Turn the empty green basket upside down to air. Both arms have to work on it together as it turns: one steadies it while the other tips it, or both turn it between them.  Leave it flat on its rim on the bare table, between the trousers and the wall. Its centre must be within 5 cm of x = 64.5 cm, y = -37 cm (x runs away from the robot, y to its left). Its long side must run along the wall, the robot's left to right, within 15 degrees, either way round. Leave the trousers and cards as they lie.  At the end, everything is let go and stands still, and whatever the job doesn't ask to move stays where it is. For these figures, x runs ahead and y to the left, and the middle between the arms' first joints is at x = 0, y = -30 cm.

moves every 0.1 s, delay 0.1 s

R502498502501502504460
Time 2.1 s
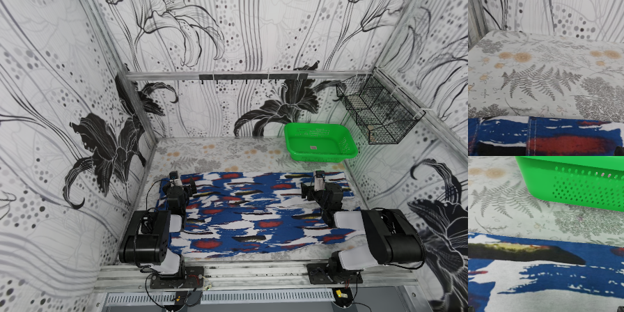C551 R596706373496545589600494507092 L435697372482528594598498519091

R505496504501503509460
R508494507502505516478
R510491511504507522500
R509488515505508525500
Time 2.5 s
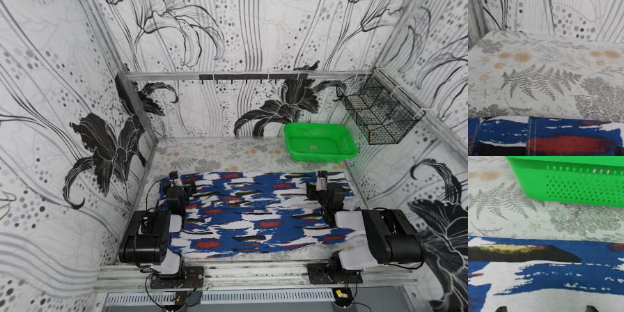C551 R599707373497546589600504502051 L435697372482528594598498519091

R508483518507508527500
R508478521509508528500
R509477522510508528500
R508478522510508528500
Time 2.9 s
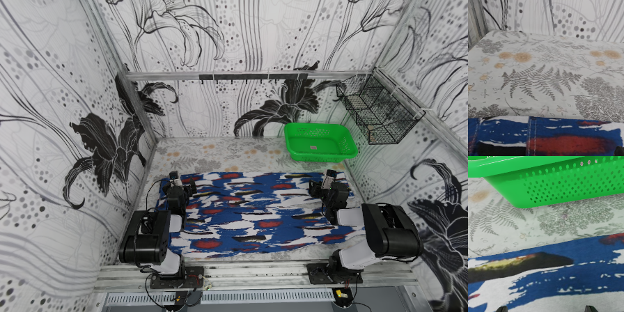C551 R602706376495543590596528492051 L435697372482528594598498519091

R509478522510508528500
R509477522510508528500
R510477522510508528500
R510478522510508528500
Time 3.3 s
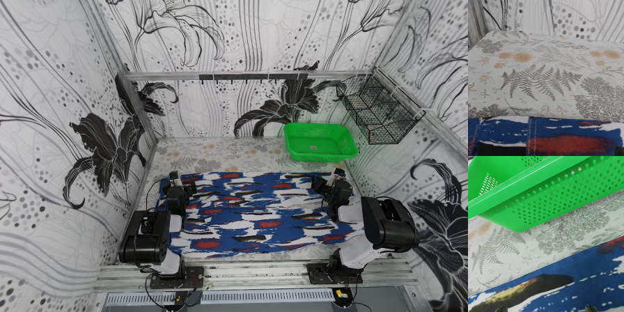C551 R606704380495537593584552484051 L435697372482528594598498519091

R511480522510509528500
R511481522510509528500
R512480522510509527500
R512480523510509527500
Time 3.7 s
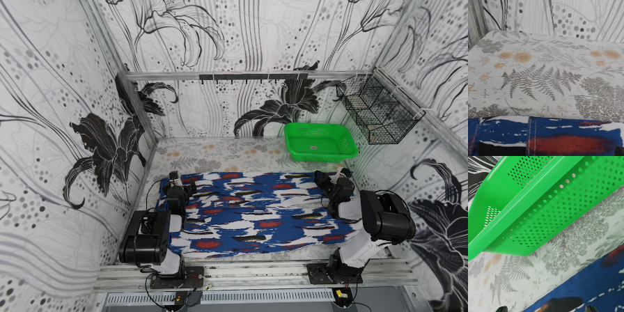C551 R609703385496532595566572478051 L435697372482528594598498519091

R513479523510509527500
R513481523510509527500
R514483522509509527500
R514484522509509527500
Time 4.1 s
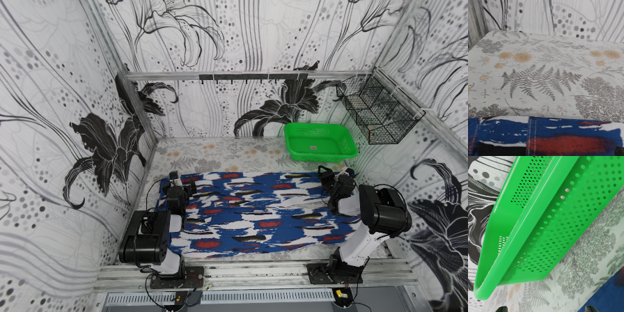C551 R613701390498527596543587477051 L435697372482528594598498519091

R514485521509509526500
R511486517508507519500
R511487515508507517500
R511487514507506515500
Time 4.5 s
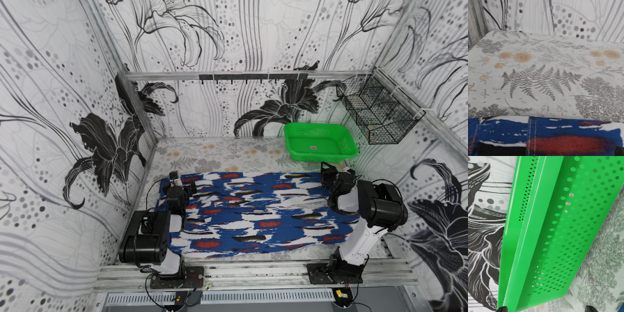C551 R615701394499523597522595478051 L435697372482528594598498519091

R512488514507507514500
R512488513506507512500
R512489513506507512500
R512490513506506511500
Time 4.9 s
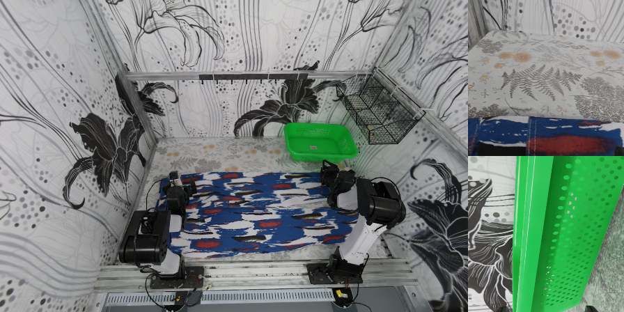C551 R616700397501521598509597479051 L435697372482528594598498519091

R511491513506506510500
R510491509505505507500
R508490507505504504500
R507489506505503502500
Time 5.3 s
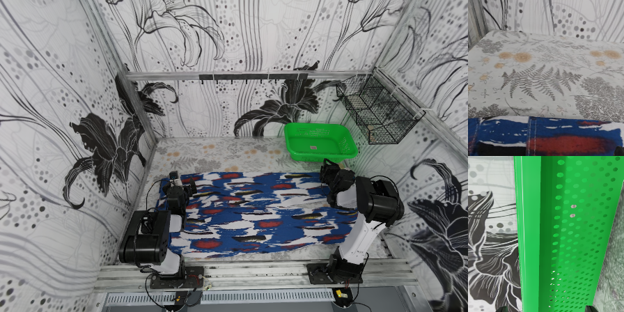C551 R617700399503520598500598480051 L435697372482528594598498519091

R507490506505503501500
R506490506505502500500
R506490506505502500500
R505491504504502500500
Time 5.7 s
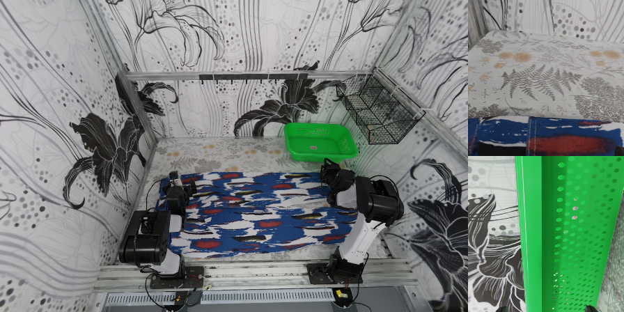C551 R618699400504518598499598482051 L435697372482528594598498519091

R504494502
R502497501
hold
hold
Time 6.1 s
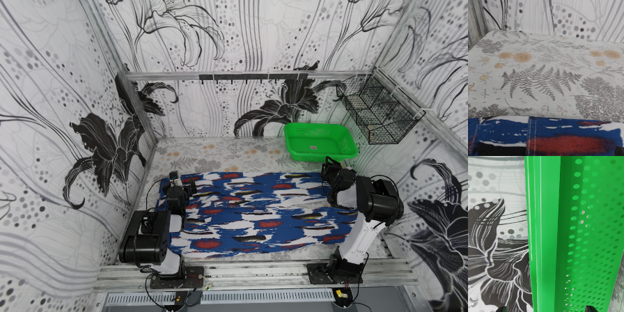C551 R619697400505516599498599484051 L435697372482528594598498519091

hold
R500502500
R500502500
hold
hold
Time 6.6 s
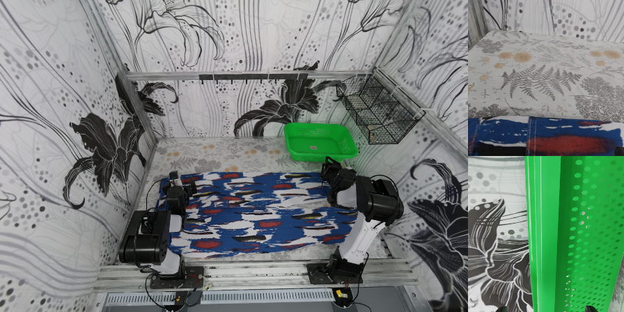C551 R619697400505516599498599484051 L435697372482528594598498519091

hold
R499501508502499499500
R499501517505499499500
R499501525508499499500
R497498528510499499500
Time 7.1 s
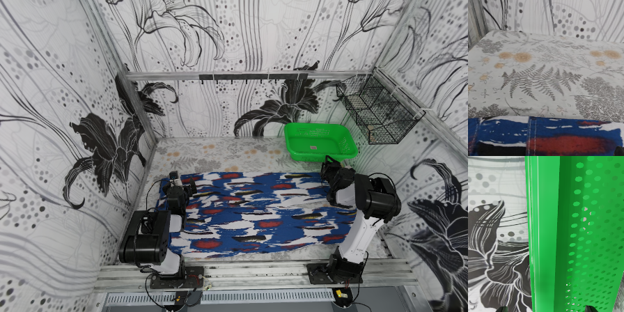C551 R620699405505513599499599487051 L435697372482528594598498519091

R497494523510500499500
R497491518510500499500
R494491511507499500500
R493493507505499500500
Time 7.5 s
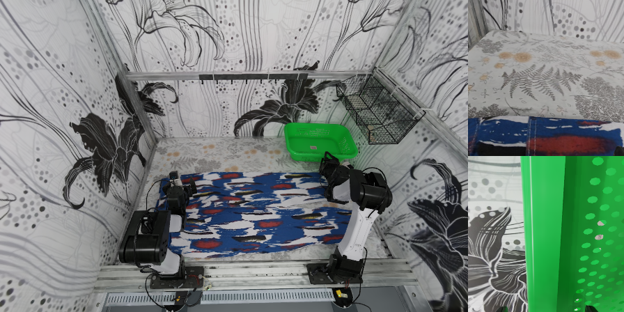C551 R622699412507505600500600495051 L435697372482528594598498519091

R493495503503499500460
R493498502502499500460
R493499501501499500469
R493498501501498500486
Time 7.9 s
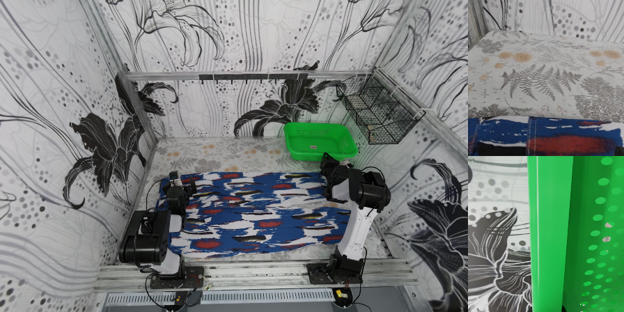C551 R622698412507503600500600497014 L435697372482528594598498519091

R493498501501498500487
R494498501501498500487
R494498501
R496498501
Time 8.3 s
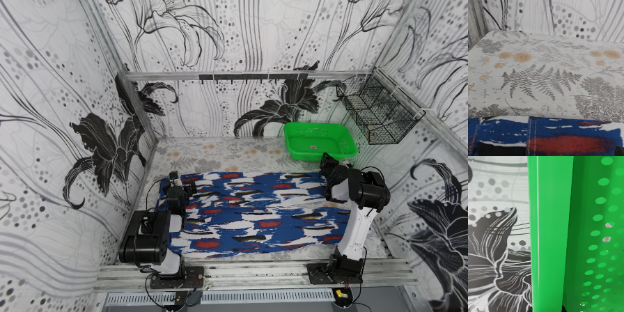C551 R621698412507503600500600497014 L435697372482528594598498519091

R497498501 L509495502497503498460
R497498501 L518491504493506496460
R492488497 L529482508490510493477
R487479494 L539474511488514490500
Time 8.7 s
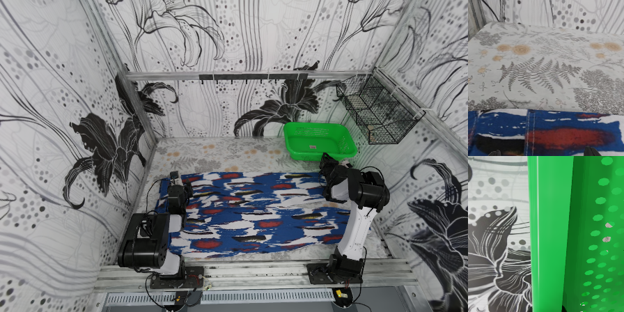C551 R621698412507503600500600497014 L438695373485533593599497517051

R487478493 L533485507488512491500
R482470486501492499490 L533495502484513491500
R480463481503487498490 L534501499481514490500
R483463481504487498490 L531496499484512491500
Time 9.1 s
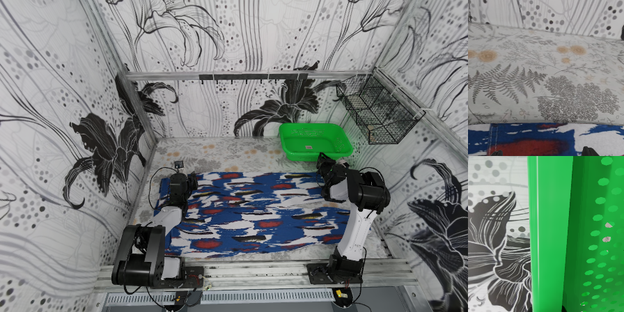C551 R614696410499507600499600493014 L447691376499544590599490506050

R479462480506483497490 L535487501485514490500
R476462478507480496490 L539487500483515489500
R472466474507477495490 L543485501481517487500
R472466472508475494490 L545488501480519486500
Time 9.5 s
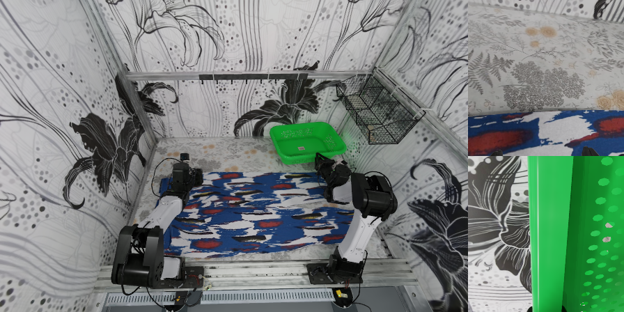C551 R605691405480507598499600493014 L457684379515554583598481494050

R471468470508475494490 L544496497477519486500
R470470468508474493490 L543499494476520486500
R468472465508474493490 L543498492477520486500
R467474464509474494490 L543495492477520486500
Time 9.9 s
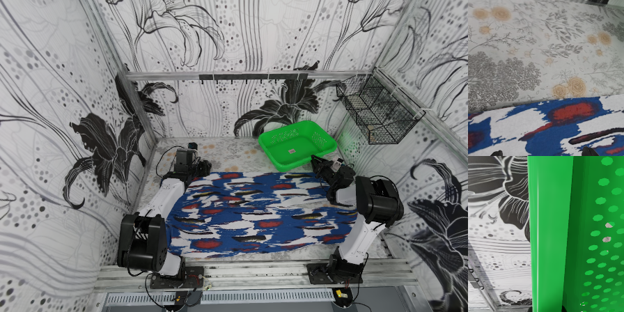C551 R595687398456505590502600496014 L469682382535566566593467484050

R467478461509474494490 L541496491478520486500
R467481459508474494490 L540496490478521486500
R477481469508481495490 L529498487484516489500
R476480468509482495490 L528498486484516490500
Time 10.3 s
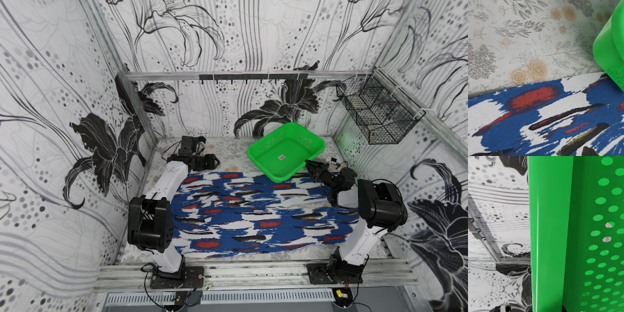C551 R584685388435504576504600499014 L479681383552571547585452478050

R475483466508481495490 L529496486484517489500
R480486469507484495490 L526494491487515490500
R475486466507482495490 L526495490487516490500
R473489463507481495490 L525497487485516489500
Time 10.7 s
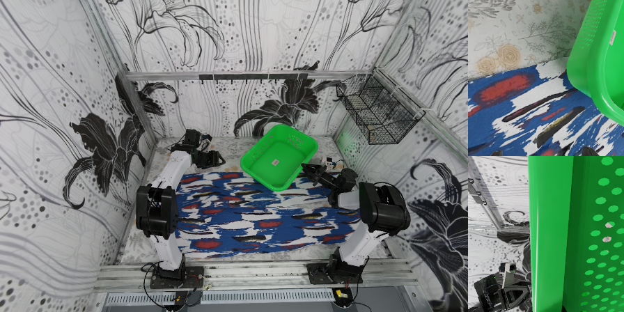C551 R578683381424503564506600503014 L484681383562572531578443476050

R477491466506484496490 L523495490487515490500
R478492465505484496490 L522497488487514490500
R482493468505486497490 L520497485487513490500
R483493470505487497490 L519496486488513490500
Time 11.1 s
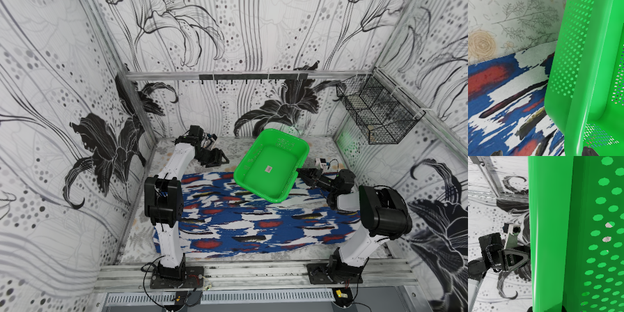C551 R570682373414503551508599507014 L490681383570570515571434474050

R485494472504488497490 L517496487489512491500
R490495479503492498490 L513495487492509493500
R493495481503493498490 L512495487493508493500
R494496483503495498490 L511494488494507493500
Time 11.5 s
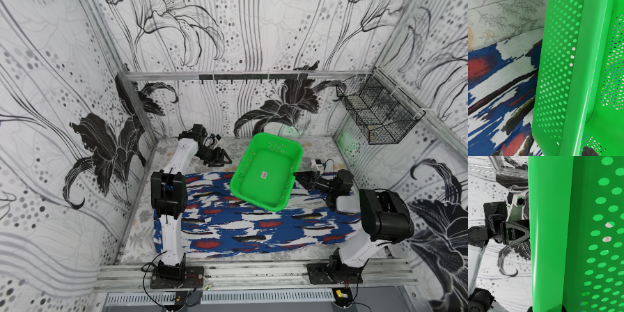C551 R566682368409503542508599509014 L492682382574567505566430475050

R494496483503495498490 L511495492494507493500
R494496483503495498490 L510496492494506494500
R495496484503495498490 L510496492494506494500
R495497484502495499490 L510495491494506494500
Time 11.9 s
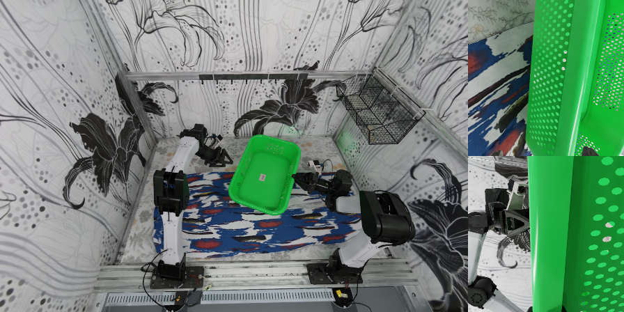C551 R564682365408504538509599510014 L494682382575566500563427474050

R495497484502495499490 L510495492495505494500
R497497486502496499490 L509495491496504495500
R499496489502498499490 L507495491496503495500
R500495491 L506495493497503495500
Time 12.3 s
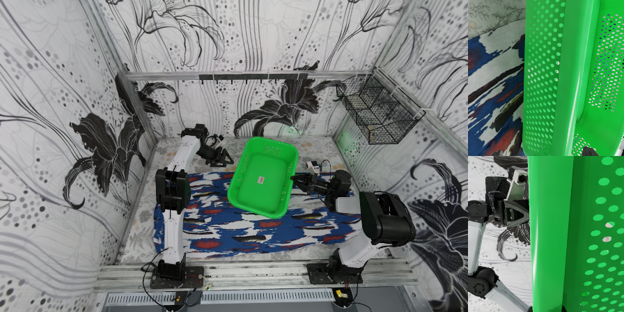C551 R562682363406504535508599510014 L495682382576565497562426475050

R501496492 L506495494498503496500
R501496492 L506495495498503496500
R501496492 L505496496498502497500
R501496493 L504497496498501497500
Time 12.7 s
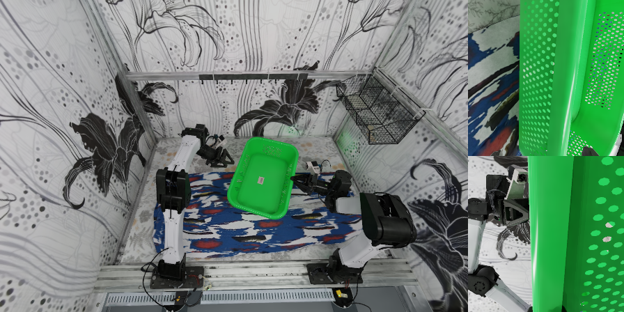C551 R562681362406504535509599511014 L496681381578563495559424474050

R501498496 L502499497
hold
hold
hold
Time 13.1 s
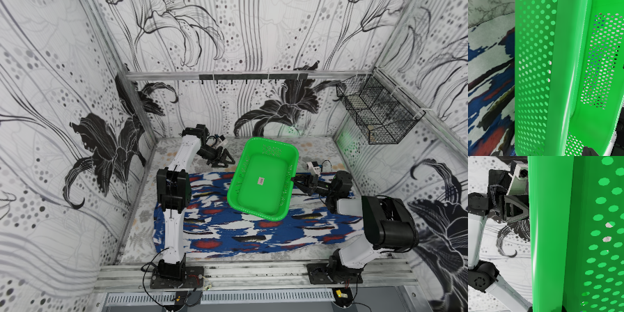C551 R562681361406504534509599512014 L496680380579561494558422475050

hold
hold
hold
hold
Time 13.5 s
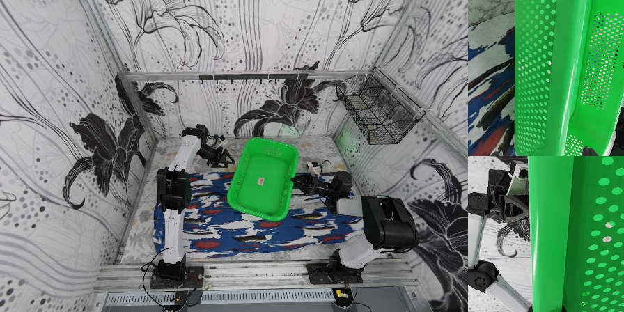C551 R562681361406504534509599512014 L496680380579561494558422475050

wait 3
L508504499501502501500
L517509497501505501500
L526515495501507500500
L529520495500509500500
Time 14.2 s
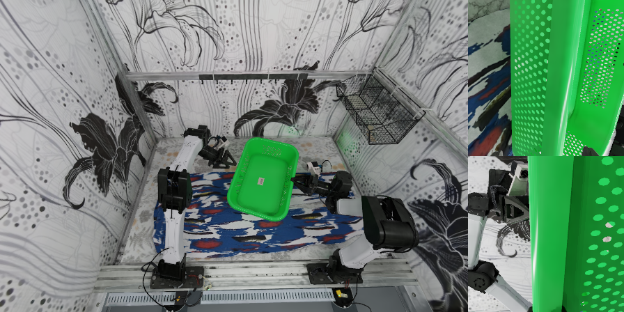C551 R562681361406504534509599512014 L501681378579561490557422473050

L523522498500507501500
L517519500500506500500
L510510503502503500500
L506504504503502500500
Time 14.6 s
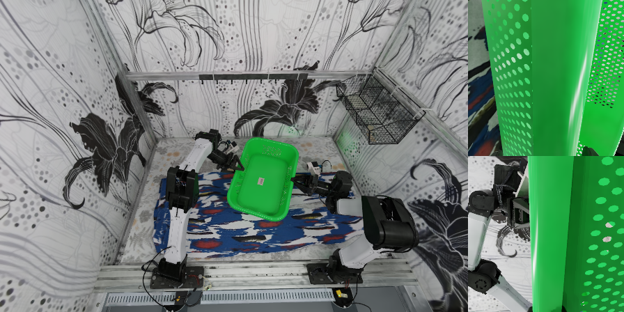C551 R562681361406504534509599512014 L508688376577561483555422470050

L503501505503501500460
L501501505502501500460
L500501504501500500469
L499502504501500501480
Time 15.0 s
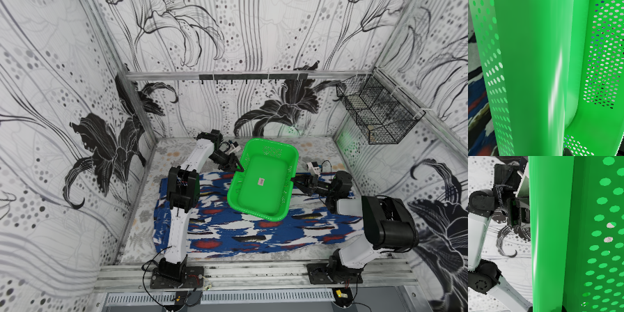C551 R562681361406504534509599512014 L509688376578560483554422469020

L499502504501500501480
L499502504501500501480
R498496503505499499490 L498497507506499500490
R497492506510498498490 L496492508510499499490
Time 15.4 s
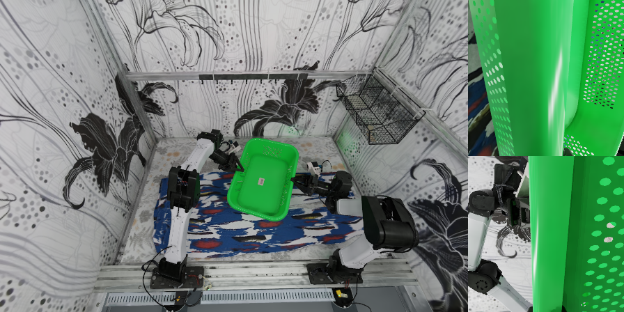C551 R562681361406505534509599512014 L509688377578560483554422468020

R496485512518497496490 L494485512517498497490
R495478517525497495490 L491476516524497496490
R493471521530496494490 L489467520530496496490
R492469522533496494490 L489463522533496495490
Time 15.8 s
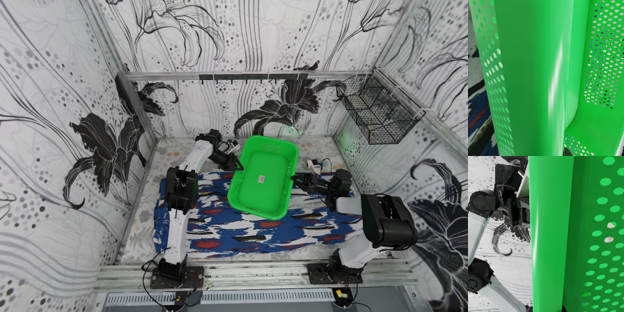C551 R561678364406503533512596526014 L508685379581558493551425459020

R493470521533497494490 L489464522533496496490
R493472521533498494490 L489466521533497496490
R493473520533498494490 L490466521533497496490
R493472521534498494490 L489465521533497496490
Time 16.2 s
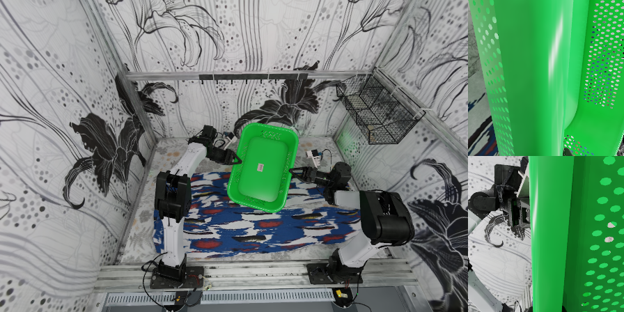C551 R559671369405500530516584551014 L506677385584553511548436441020

R493472521534499494490 L489464521534497496490
R493471520534499494490 L489463520534498496490
R493471519534499495490 L489463519534498496490
R492472519535499495490 L489462519534498496490
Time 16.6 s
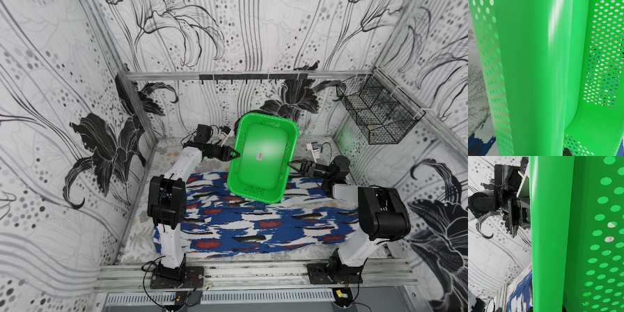C551 R558665374404498528519566572014 L505669391586543526546451426020

R492472519535499495490 L488462518534498497490
R492471519535499495490 L488460517535498497490
R492470518536500495490 L488459515536498497490
R492470517537500495490 L488459514536498497490
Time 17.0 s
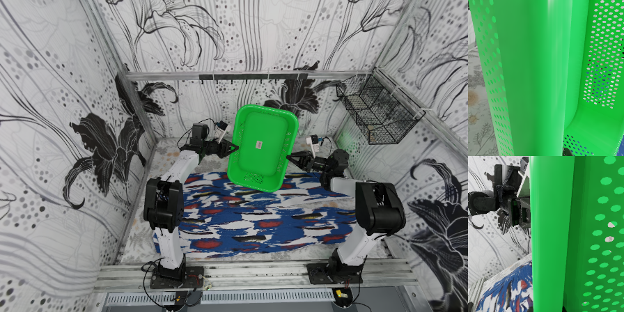C551 R556659380403495526521544588014 L503662396588530537546470416020

R492471516536500496490 L488459513536498497490
R492471516536500496490 L488459512536498497490
R492471516536500496490 L488459510536498497490
R492471515536500496490 L487458509536498497490
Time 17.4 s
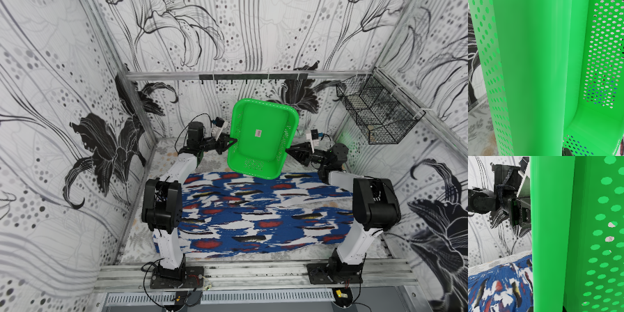C551 R554652384403492523521516596014 L501653401589515544545493411020

R492472515536501497490 L488459509535499497490
R492475515535501497490 L488463509534499498490
R492479516534502497490 L488467509533499498490
R492479515533502497490 L488468508533499498490
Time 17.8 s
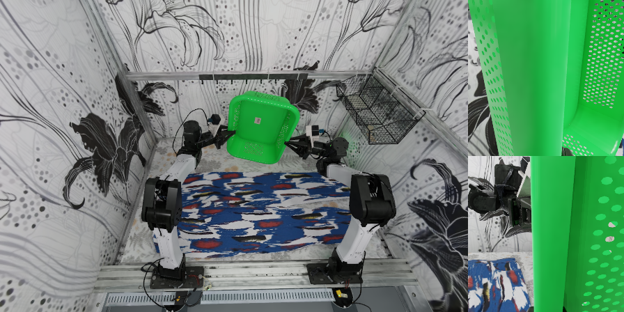C551 R552645388402490519521486597014 L499643404589498546546518413020

R492478515534502498490 L488465507534500498490
R492476514535502498490 L489463506534500498490
R492476514534502498490 L488463505534500498490
R492477513533502498490 L488465503533500498490
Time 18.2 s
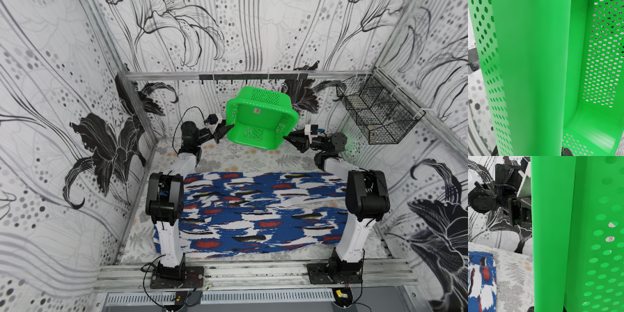C551 R551640392402487517521458588014 L498635408589482542546541421020

R491478513533502499490 L488466502532500498490
R491480513532502499490 L488468501531500498490
R491481513531502499490 L487470501530500499490
R491482513530502500490 L487471500530500499490
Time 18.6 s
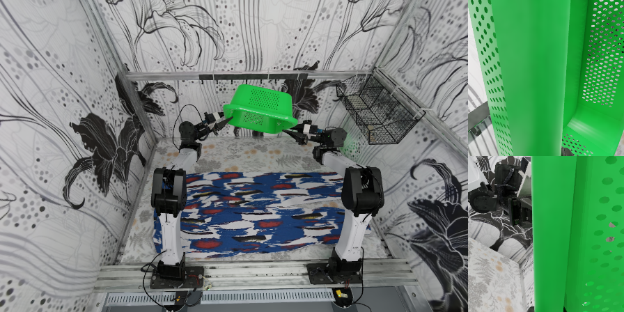C551 R550634396402485514520432570014 L497625410589468533546563437020

R491482513529502500490 L488473499529500499490
R491484513529502500490 L488475499528500499490
R492487512524502500490 L489480499524501500490
R492489511520502501490 L490484499520501500490
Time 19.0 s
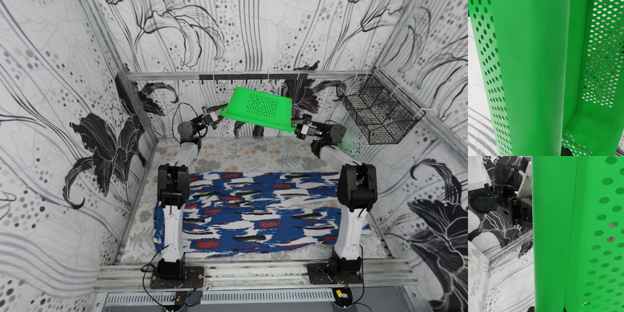C551 R548628398402483510520413545014 L495616410588458520547579460020

R493494509511501501490 L491491499511500500490
R494499508504500501490 L491497500504499500490
R495501507 L492501501
R496501507497501501490 L493502503
